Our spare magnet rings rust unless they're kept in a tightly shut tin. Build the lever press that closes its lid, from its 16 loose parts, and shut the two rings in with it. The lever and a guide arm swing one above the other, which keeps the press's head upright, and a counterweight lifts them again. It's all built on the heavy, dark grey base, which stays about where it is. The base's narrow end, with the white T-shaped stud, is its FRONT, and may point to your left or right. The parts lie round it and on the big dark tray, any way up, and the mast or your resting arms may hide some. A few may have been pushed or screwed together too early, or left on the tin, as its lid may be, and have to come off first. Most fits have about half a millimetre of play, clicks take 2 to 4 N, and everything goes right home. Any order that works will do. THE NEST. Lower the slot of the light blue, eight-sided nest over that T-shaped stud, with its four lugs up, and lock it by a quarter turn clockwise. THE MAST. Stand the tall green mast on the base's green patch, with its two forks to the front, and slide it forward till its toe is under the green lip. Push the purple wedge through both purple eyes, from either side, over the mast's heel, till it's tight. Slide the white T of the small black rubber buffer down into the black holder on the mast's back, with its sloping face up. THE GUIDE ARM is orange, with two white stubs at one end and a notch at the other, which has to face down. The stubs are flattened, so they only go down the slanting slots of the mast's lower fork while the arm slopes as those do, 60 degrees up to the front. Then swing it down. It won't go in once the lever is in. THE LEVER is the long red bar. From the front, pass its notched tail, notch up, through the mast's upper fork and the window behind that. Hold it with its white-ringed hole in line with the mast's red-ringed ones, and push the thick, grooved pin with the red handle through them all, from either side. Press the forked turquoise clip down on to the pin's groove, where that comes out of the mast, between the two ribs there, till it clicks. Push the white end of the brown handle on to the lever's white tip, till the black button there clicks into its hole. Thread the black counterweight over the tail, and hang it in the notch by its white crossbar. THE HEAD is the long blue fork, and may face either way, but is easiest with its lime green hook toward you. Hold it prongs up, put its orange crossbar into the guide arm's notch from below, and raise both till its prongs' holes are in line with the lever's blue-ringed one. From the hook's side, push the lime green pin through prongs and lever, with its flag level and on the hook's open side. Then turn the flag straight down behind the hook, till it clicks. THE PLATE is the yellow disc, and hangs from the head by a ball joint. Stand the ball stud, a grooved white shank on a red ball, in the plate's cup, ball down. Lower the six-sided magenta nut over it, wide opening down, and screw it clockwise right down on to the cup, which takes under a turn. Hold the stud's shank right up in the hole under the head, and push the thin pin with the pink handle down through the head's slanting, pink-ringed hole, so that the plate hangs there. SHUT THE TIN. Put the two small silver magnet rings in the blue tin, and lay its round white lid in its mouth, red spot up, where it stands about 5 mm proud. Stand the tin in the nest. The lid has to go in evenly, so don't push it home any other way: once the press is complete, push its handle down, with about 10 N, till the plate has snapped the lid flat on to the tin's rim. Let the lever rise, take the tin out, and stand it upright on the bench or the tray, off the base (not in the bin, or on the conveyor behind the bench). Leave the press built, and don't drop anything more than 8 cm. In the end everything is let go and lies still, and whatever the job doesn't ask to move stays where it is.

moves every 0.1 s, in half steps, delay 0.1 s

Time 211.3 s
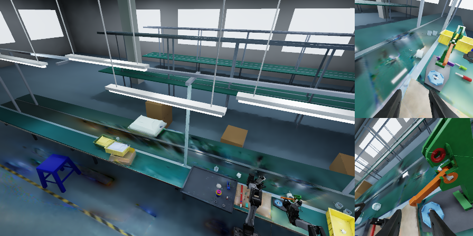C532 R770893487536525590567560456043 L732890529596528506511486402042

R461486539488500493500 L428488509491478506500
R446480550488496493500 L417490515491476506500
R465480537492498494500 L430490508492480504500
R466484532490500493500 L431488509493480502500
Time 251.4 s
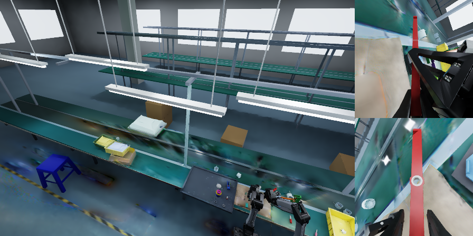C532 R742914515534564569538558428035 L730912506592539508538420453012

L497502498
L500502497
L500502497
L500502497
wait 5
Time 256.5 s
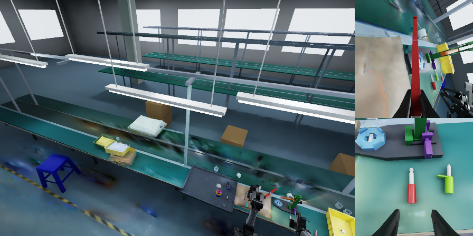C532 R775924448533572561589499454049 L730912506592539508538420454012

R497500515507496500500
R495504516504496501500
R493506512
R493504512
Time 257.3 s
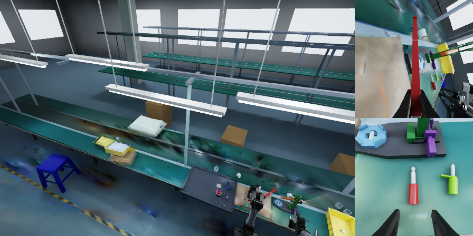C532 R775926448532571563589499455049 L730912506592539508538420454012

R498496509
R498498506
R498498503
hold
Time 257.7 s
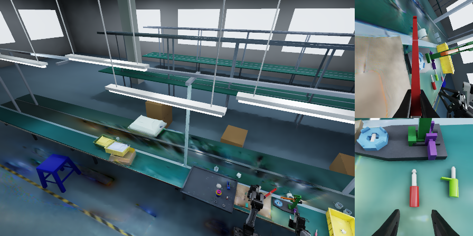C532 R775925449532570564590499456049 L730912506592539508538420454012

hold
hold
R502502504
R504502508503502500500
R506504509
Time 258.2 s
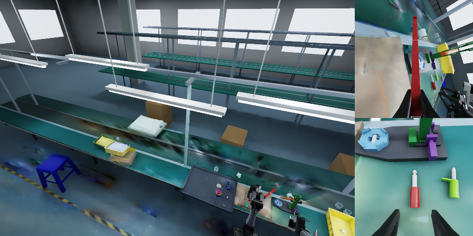C532 R775925450532570564590499456049 L730912506592539508538420454012

R507504510
R507502510
R507504510
R507502510
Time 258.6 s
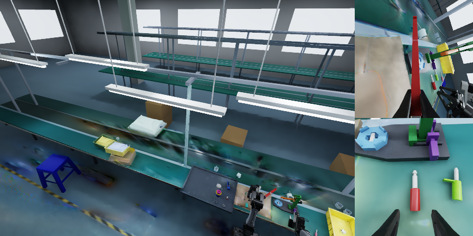C532 R775927451532570564590499456049 L730912506592539508538420454012

R507504510
R508502513
R508504513
R508502513
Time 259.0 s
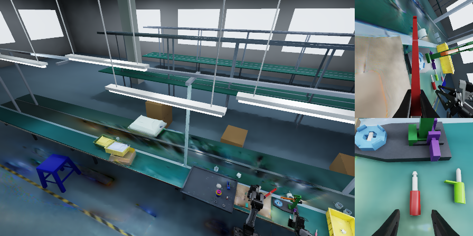C532 R776928452532570564590499456049 L730912506592539508538420454012

R507502510503500500500
R507500510
R507502510
R506504512
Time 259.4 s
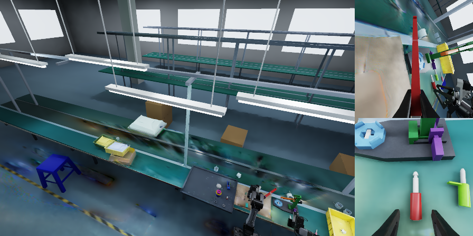C532 R776930453531571563590500456049 L730912506592539508538420454012

R506504512
R508502513
R509502512
R507504510
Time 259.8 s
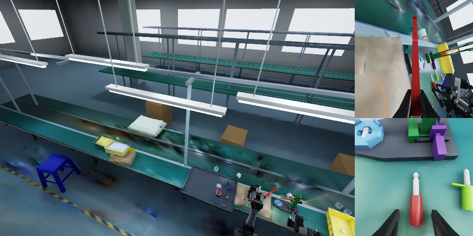C532 R777932454530572563590500456049 L730912506592539508538420454012

R506506509500500500500
R505502506
R506500505
R503498502
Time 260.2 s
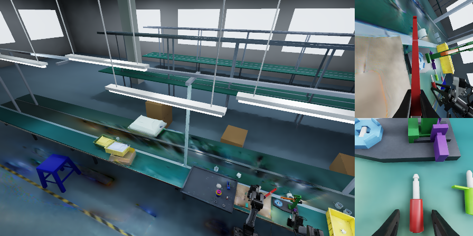C532 R777933455531571563590500456049 L730912506592539508538420454012

R503498502
hold
hold
hold
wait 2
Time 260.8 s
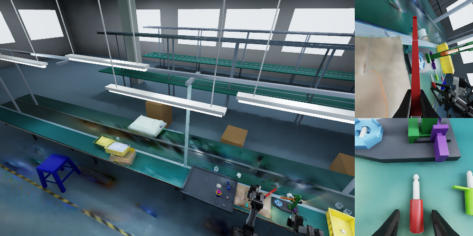C532 R777933455530571563590500457049 L730912506592539508538420454012

hold
hold
hold
hold
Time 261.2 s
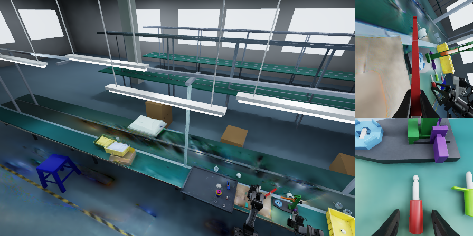C532 R777933456530571564590500457049 L730912506592539508538420454012

hold
R500504497500500500460
R498502499500500500460
R500502500500500500470
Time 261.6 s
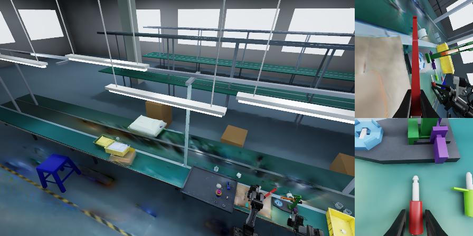C532 R777933456530571563590500457023 L730912506592539508538420454012

R500500500500500500483
R500500500500500500483
R500500500500500500483
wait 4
R498498499 L500486497500504503490
R498494499 L502474494498506506490
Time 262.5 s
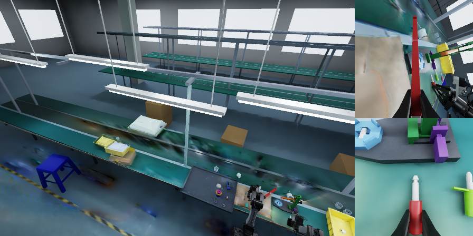C532 R777933456530571563590500457017 L730912506592540508538420454012

R498490499 L506448499506514505490
R498486499 L512424511516520505490
R498482499 L511416518528526506490
R500478500500500500490 L507422510531530505490
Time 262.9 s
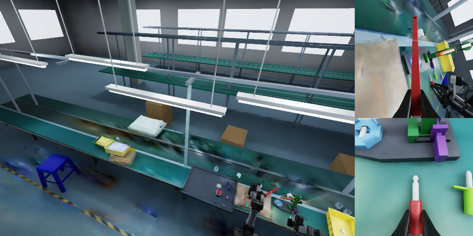C532 R777932455530572562590500457017 L731905508591542505538424448012

R502478501 L503436502532534507490
R502478501497500500490 L500446497531538508490
R503470502 L496454502532540507490
R508460503494502501490 L494462505532540507490
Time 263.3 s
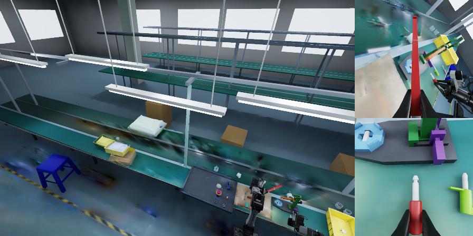C532 R777930455530573562590500457017 L733892511590544501531438428012

R514438511498504499490 L490488503524536505490
R519424511499506494490 L488512499515532506490
R521420508499506494490 L488524496508530506490
R516420505499506494490 L490520497506526505490
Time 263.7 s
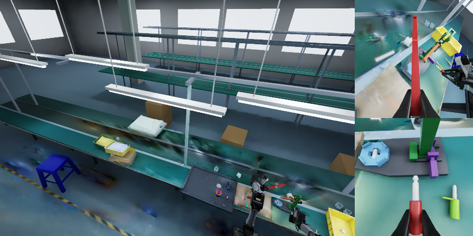C532 R779919459530571563590500457017 L732885513589546496519455413012

R517420500498508493490 L490512500506524502490
R516418499499508492490 L491510498504524501490
R511440496498508493490 L494512498500518500490
R512438494498508493490 L492516497498518499490
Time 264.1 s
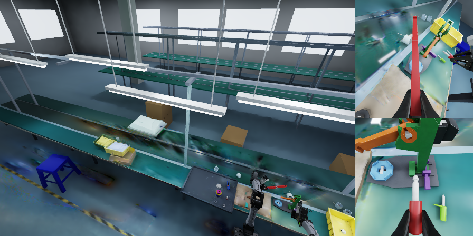C532 R782906462533569564590499455017 L732885515587549492511465407012

R510432493498510493490 L492516497498518499490
R511412498500510493490 L490512503500520497490
R508428499502508491490 L493514500497516498490
R506430495500508493490 L492516497495518496490
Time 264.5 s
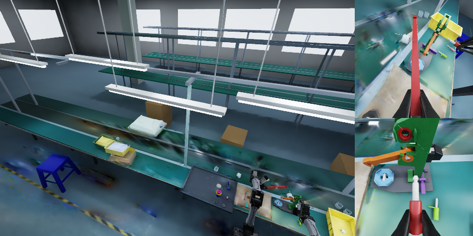C532 R783895463536568564589496454017 L731884516586550489503473404012

R504432491496510495490 L491516496497518498490
R508412496498510496490 L491514498498520496490
R510404500496510495490 L490516497498522496490
R510416497492510497490 L491516496498522496490
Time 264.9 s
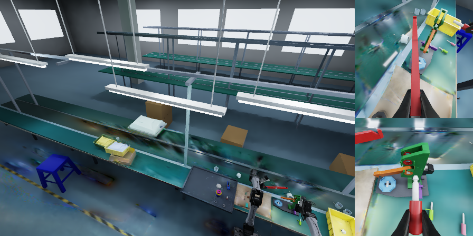C532 R784882465538566565588494453017 L730884517585551486495481402012

R508424493490510497490 L490518493498522496490
R506454489490510500490 L491518488492516497490
R511452488490510497490 L491518488491518496490
R514446491488510499490 L492518491494520495490
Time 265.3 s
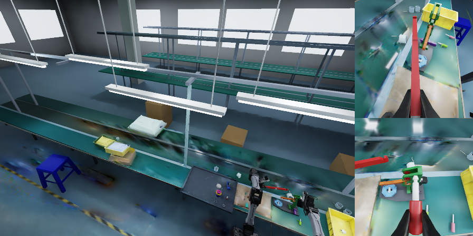C532 R785868467540566563588492453017 L729884518583552482486489402012

R518430496491510496490 L492518494495520494490
R513446492494508495490 L491520488489514494490
R512460487491508496490 L496518485490518493490
R513470485488508496490 L503514485493520492490
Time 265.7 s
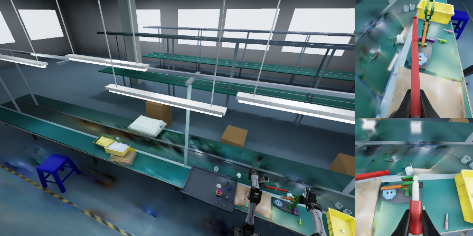C532 R787858468542567562587490451017 L729885518582553478477496403012

R517464490489508494490 L507514488496520492490
R514474488492506494490 L503518482489514494490
R513478485492506494490 L509516477488514493490
R513482485492506494490 L517514477488514493490
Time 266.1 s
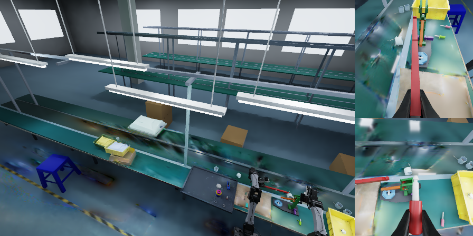C532 R788853468543568560586489451017 L729885519581553476469505405012

R516478489492506494490 L521514478488512493490
R517480487495506494490 L519514477484512495490
R515482486495506494490 L522514474481510496490
R513484485495508494490 L522514474480506497490
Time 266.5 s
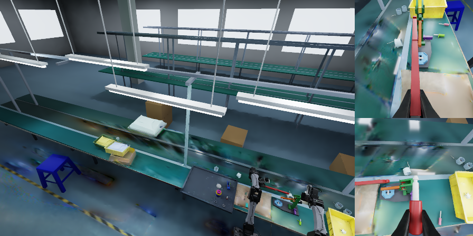C532 R789850468543569558586487451017 L730884518581553475464511407012

R514480488495506494490 L520514473477504498490
R514482488498506493490 L519514474477504498490
R513490490496506495490 L514514478477502498490
R511494488496506495490 L511514481477500498490
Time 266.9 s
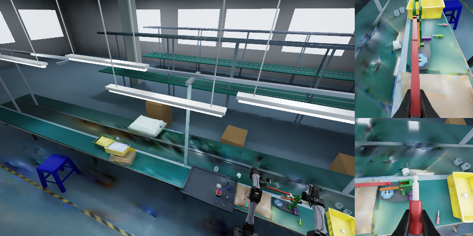C532 R790847468544569558586486451017 L732884517580553473462512408012

R510494490496506495490 L509514482477500498490
R510494490498506496490 L509514482477500498490
R512494491499506494490 L507516483477500498490
R512494491499506494490 L507516483477500498490
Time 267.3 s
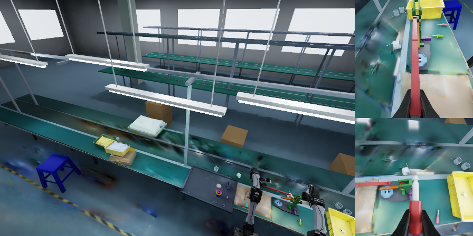C532 R790847467544569557586486451017 L732884517580553473462512408012

R510494493499506494490 L507516483478500499490
R506496495 L505518486479500502490
R502496497 L501518488482500504490
L498510493488500503490
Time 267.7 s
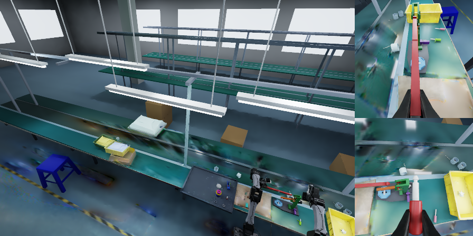C532 R791847467547569556584484449017 L734885515581550469461506408012

L497498498
L497490500
L499488504
L501490506506500499490
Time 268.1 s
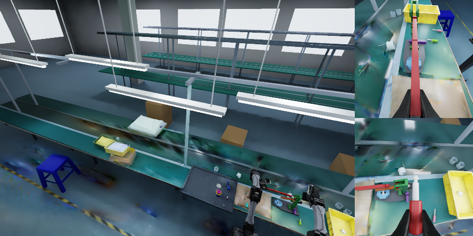C532 R791847466548569555584483449017 L733887514580549466461500408012

L501492506506500499490
L500498503
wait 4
L502498501
L506498499
L507498500
L510498500
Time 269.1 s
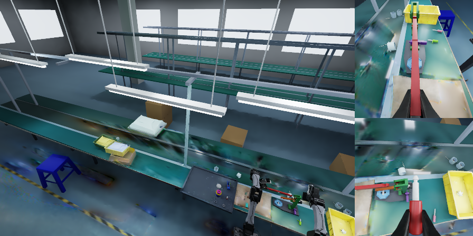C532 R791847466548569555584483449017 L734886514581549467461501408012

L510496500503502500490
L512496501
L512496501
L511504498
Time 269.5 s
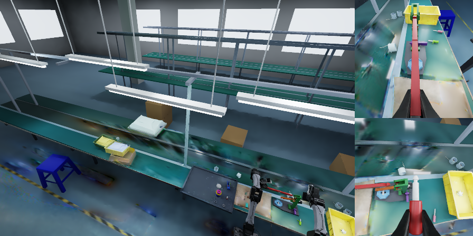C532 R791847466548569555584483449017 L735885514581549467461502408012

L511508498500502500490
L511508498
L512508501
L513508502500502500490
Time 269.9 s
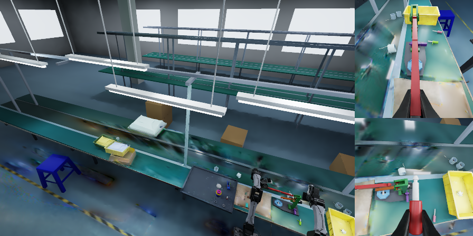C532 R791847466548568555584483448017 L736885514580549466460502408012

L513508502
L513508502
L513510500
L513512502
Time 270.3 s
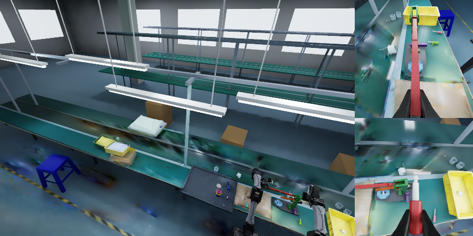C532 R791847466548568555584483448017 L737884514580549466460503408012

L510512503
L509512504
L508512506
L506512505
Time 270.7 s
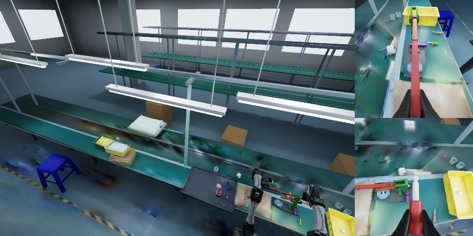C532 R791847466548568555584483448017 L738884513580549466460502408012

L506512505
L506510505
L503508502
L502504501
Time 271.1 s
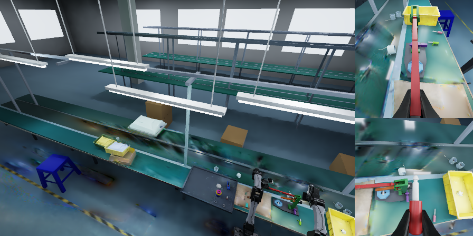C532 R791847466548568555584483448017 L738885514580549466460502409012

hold
hold
hold
hold
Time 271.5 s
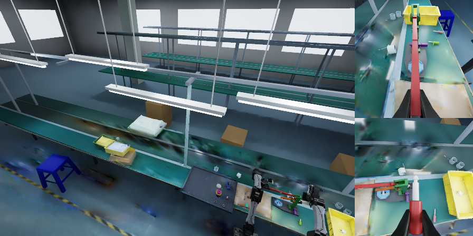C532 R791847466548568555584483448017 L739886514580549466460502409012

L500498500
L500500500
hold
L498500499
hold
L498498499
L498498496499500502490
L498500496
L500498497
L501498496
L504498495
L504498495
L505498496
L506498499499502502490
L506498499
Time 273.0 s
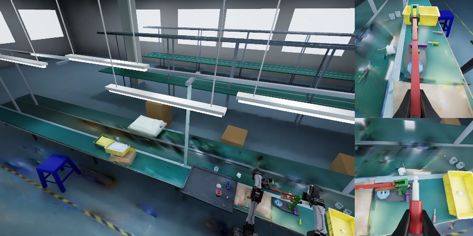C532 R791847466548568555584483448017 L739886513580549465459501409012

L506500499
L502506494
L504506495
L502506497
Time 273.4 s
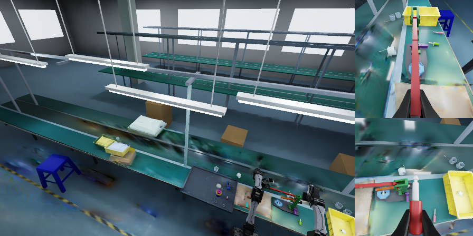C532 R791847466548568555584483448017 L741885513580549465459503409012

L501506498
L498506499
L498506499
L498506499
L498506499
L498506499
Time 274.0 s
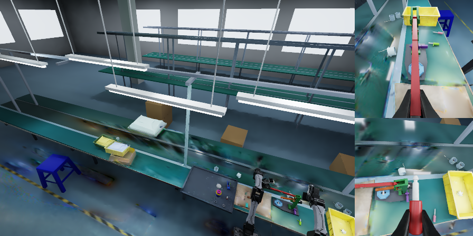C532 R791847466548568555584483448017 L741885513580549465459503409012

L497504498
L497504498
L498502499
hold
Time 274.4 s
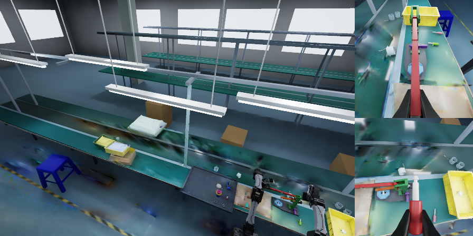C532 R791847466548568555584483448017 L741885513580549464459501409012

hold
L502500501
L503502502501500498490
L504502501
L504502501
L506502499
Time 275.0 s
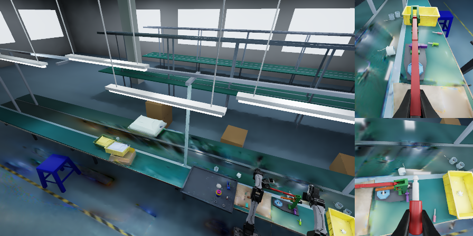C532 R791847466548568555584483448017 L741885513580549464459501409012

L506504499
L506504499
L506504499
L506506499502500497490
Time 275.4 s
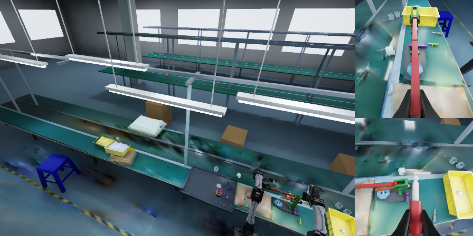C532 R791847466548568555584483448017 L741885513579549464459500409012

L507506500
L507502500
L510498500504502495490
L511498498504502495490
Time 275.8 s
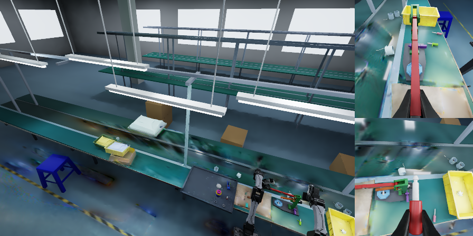C532 R791847466548568555584483448017 L742886513579549464459499409012

L511498498504500495490
L514498498504500495490
L515500496505500496490
L517496497506500495490
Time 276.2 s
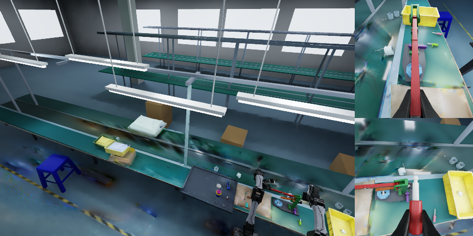C532 R791847466548568555584483448017 L743887512579549463459498409012

L516494499508500493490
L521488498509500494490
L526484495509500494490
L530482493509500494490
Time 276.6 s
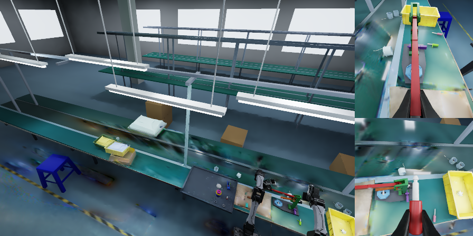C532 R791847466548568555584483448017 L746889511579549462458497409012

L532482491509500494490
L530482490510500493490
L535482486509498494490
L545478483512500494490
